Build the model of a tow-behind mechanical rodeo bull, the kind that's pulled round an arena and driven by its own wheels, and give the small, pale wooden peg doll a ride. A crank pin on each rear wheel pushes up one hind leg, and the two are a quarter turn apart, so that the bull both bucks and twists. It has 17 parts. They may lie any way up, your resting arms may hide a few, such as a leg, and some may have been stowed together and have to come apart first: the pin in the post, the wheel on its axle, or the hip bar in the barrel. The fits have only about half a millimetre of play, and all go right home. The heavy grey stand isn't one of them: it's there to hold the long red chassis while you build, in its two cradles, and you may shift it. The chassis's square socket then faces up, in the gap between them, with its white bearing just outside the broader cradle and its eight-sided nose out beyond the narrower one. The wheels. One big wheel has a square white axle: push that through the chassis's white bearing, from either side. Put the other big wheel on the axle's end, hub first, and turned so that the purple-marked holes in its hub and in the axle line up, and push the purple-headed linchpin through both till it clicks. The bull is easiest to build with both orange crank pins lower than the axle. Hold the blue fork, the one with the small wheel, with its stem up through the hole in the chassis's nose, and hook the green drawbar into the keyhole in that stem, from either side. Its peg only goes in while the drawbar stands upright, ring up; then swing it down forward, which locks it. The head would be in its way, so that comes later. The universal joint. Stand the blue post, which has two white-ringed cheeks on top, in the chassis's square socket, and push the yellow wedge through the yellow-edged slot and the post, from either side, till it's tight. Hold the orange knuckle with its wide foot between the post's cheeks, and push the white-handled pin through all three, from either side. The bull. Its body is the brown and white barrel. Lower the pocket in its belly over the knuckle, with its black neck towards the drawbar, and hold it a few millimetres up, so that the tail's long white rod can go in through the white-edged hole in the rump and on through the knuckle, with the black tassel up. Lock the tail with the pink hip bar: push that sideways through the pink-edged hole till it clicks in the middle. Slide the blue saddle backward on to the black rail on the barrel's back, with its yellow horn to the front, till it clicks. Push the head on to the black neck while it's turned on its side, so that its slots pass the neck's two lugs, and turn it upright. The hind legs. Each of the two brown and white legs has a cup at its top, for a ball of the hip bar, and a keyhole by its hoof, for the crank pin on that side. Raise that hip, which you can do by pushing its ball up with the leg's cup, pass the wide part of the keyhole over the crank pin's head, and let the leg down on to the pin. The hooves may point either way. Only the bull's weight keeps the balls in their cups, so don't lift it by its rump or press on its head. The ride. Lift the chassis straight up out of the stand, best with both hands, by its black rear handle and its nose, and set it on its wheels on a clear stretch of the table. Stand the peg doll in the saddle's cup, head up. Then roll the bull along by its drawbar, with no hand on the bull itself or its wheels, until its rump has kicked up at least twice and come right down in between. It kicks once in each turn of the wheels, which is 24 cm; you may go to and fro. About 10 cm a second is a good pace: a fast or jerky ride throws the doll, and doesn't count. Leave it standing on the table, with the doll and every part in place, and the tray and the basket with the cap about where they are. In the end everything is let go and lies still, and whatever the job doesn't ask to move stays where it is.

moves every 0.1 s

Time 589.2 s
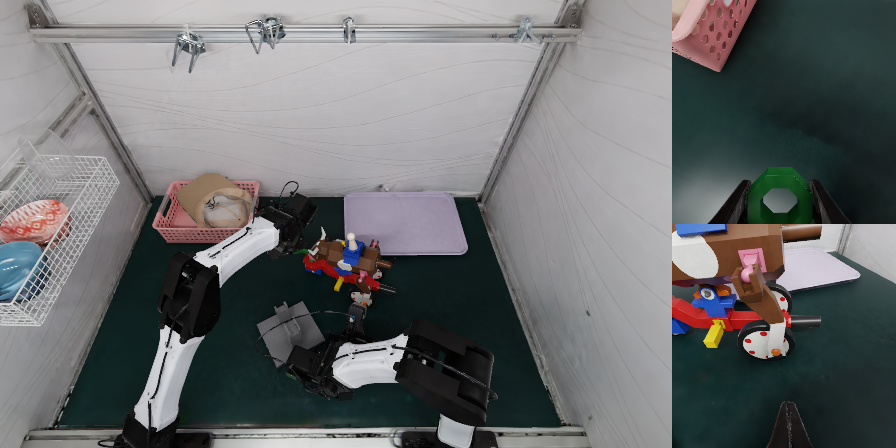C549 R517704346535539585593497463000 L465705404481586547592498540040

L525502484
L522502485
L520502485498498501500
L520501485498498501500
L519501485497499502500
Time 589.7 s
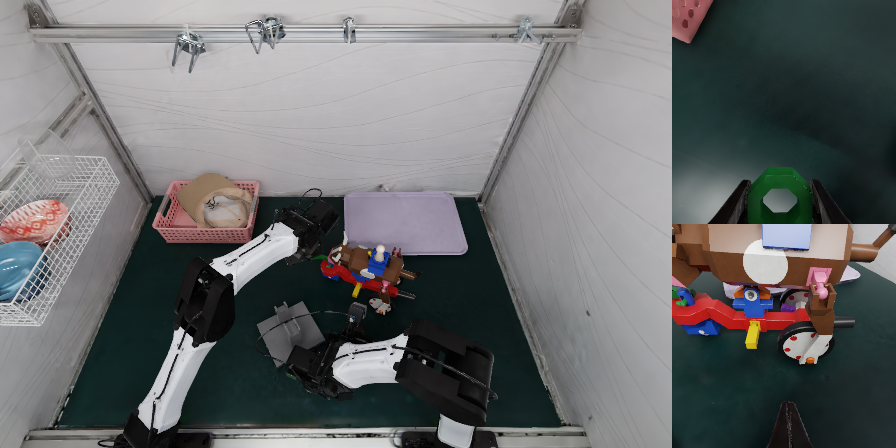C549 R517704346535539585593497463000 L477705400482586547592497539040

L520501485497499502500
L518501486497499502500
L516501486498499502500
L511501489
L507501492
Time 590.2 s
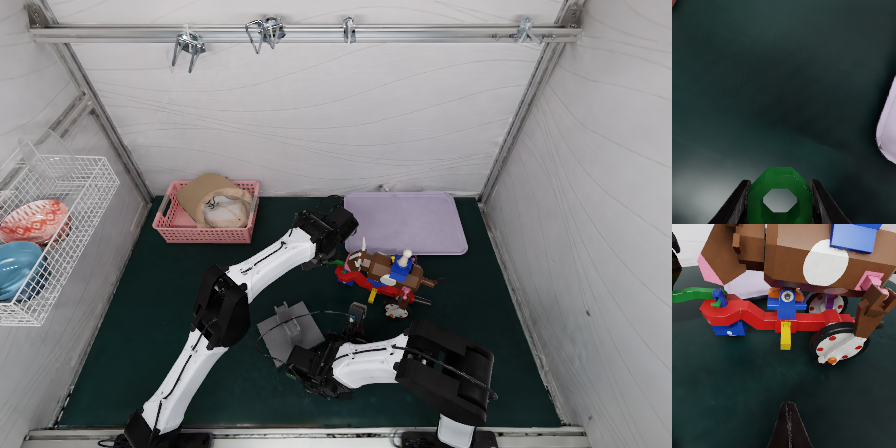C549 R517704346535539585593497463000 L487705396483586547592497538040

L503501496498500501500
L501500499
L498501499
L498500499
L497501499
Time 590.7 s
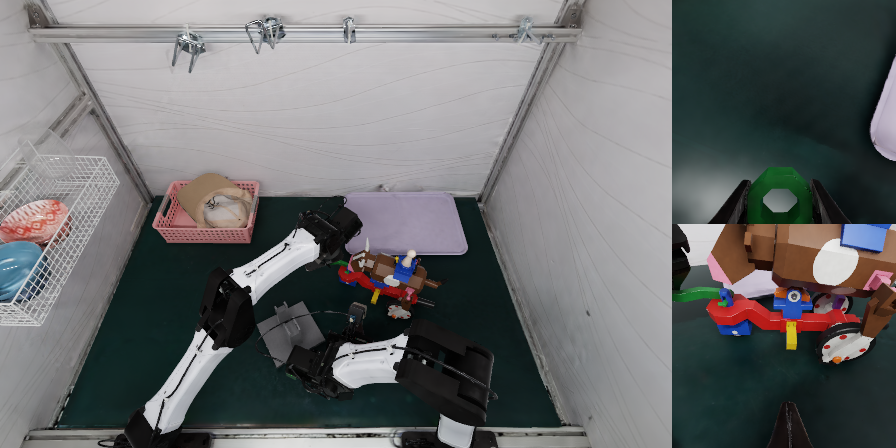C549 R517704346535539585593497463000 L489705395483587547592498538040

L497500499
L497501499
L497501499
L497501499
L497501499
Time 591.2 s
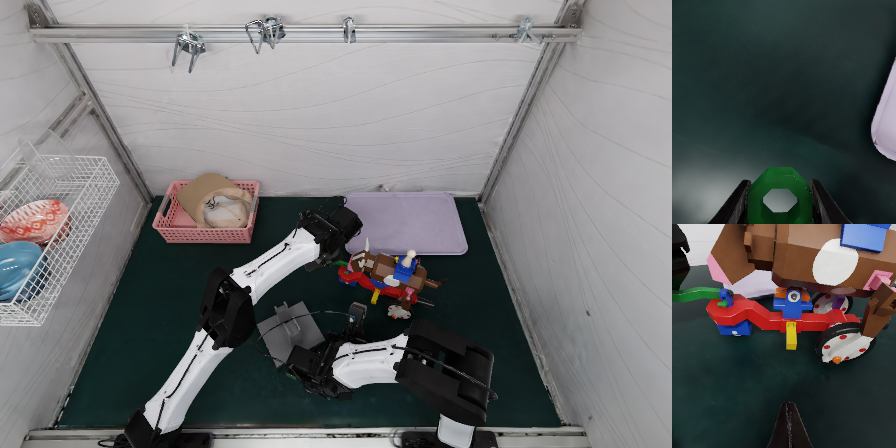C549 R517704346535539585593497463000 L489705395482587547592498538040

L498501499
L498501499
L498501499
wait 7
L500501498500501500523
L500501498500501500523
L500500499500501500512
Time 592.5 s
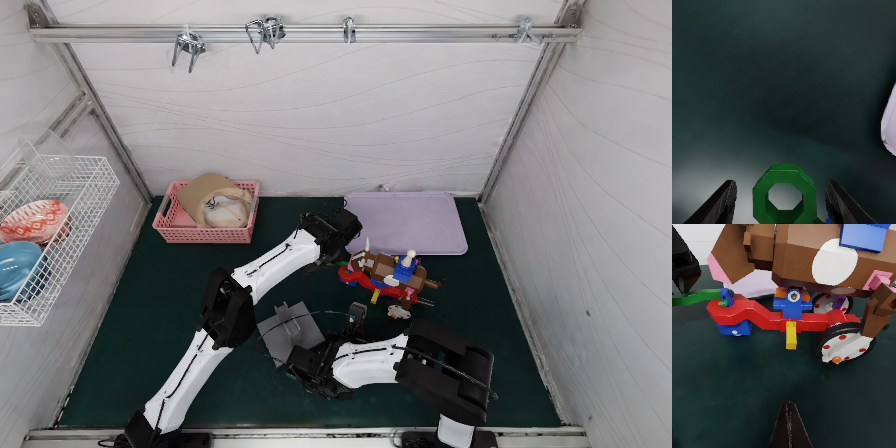C549 R517704346535539585593497463000 L488707395481587545592500538062

L501494502
L501492502
L501493501
L496478491500499499500
L491464480498498500500
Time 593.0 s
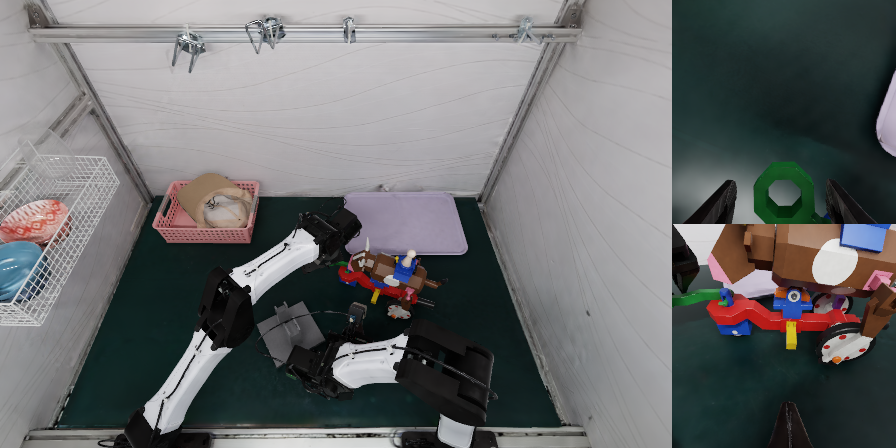C549 R517704346535539585593497463000 L488706394482587546592499538062

L481452477500499499500
L474447477502500498500
L467461480503501497500
L467475489504501496500
L477497495501499500500
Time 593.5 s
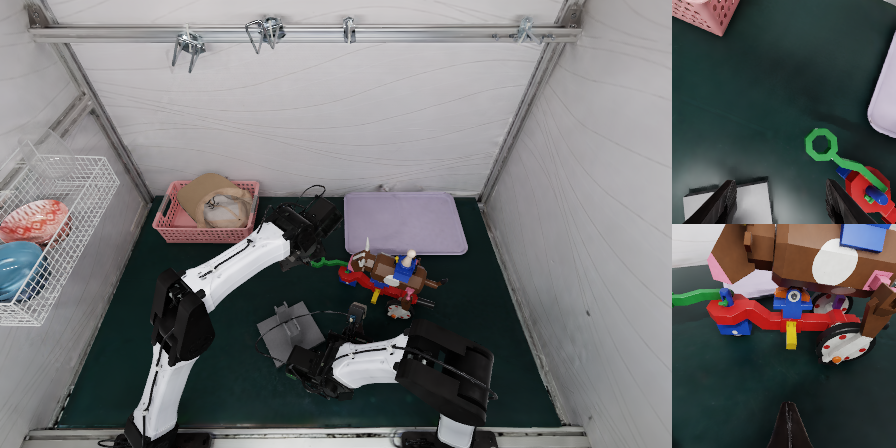C549 R517704346535539585593497463000 L477685385486586548592494538062

L487510501498497503500
L499515503497499503500
L501515503498499503500
L501515503498499503500
L501515503498499503500
L501515503498499503500
L501515503498499503500
L501515503498499503500
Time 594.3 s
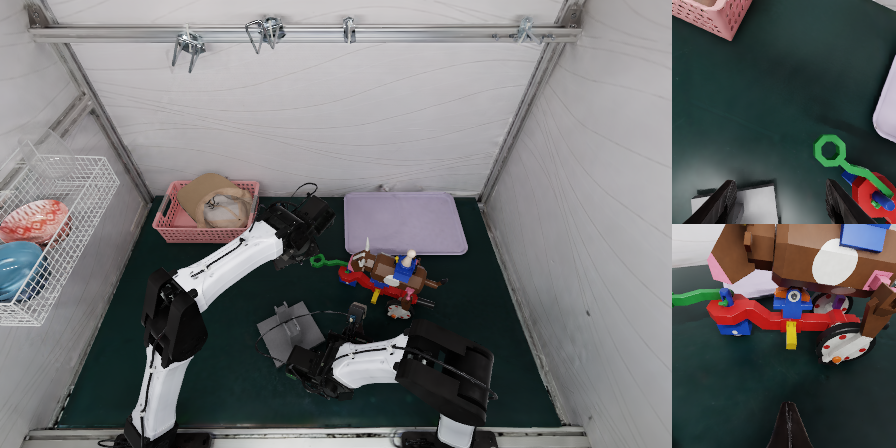C549 R517704346535539585593497463000 L474686385485586548592494539062

L501513503498500502500
L500508502
hold
L500498501
L500498501
L500498501
L500498501
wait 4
R500500500500500500540
